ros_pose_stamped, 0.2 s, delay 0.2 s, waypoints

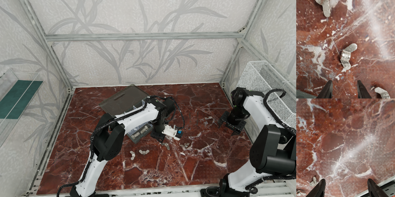R 266 -373 123, -1 2 -100, -70 -72 0, 59. L 269 -53 61, -13 -19 -97, -91 41 4, 33. Camera -120 36 816, 67 -3 -74, -5 -100 0
right_pose: {position: {x: 0.2659, y: -0.3734, z: 0.1227}, orientation: {x: -0.926, y: 0.377, z: 0.009, w: 0.005}}
right_gripper: {position: 0.0590}
left_pose: {position: {x: 0.2686, y: -0.0533, z: 0.0614}, orientation: {x: 0.539, y: -0.834, z: 0.046, w: 0.108}}
left_gripper: {position: 0.0332}

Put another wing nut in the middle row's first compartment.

right_pose: {position: {x: 0.2658, y: -0.3728, z: 0.1224}, orientation: {x: -0.927, y: 0.375, z: 0.007, w: 0.002}}
right_gripper: {position: 0.0599}
left_pose: {position: {x: 0.2635, y: -0.0660, z: 0.0545}, orientation: {x: 0.505, y: -0.851, z: 0.067, w: 0.128}}
left_gripper: {position: 0.0334}
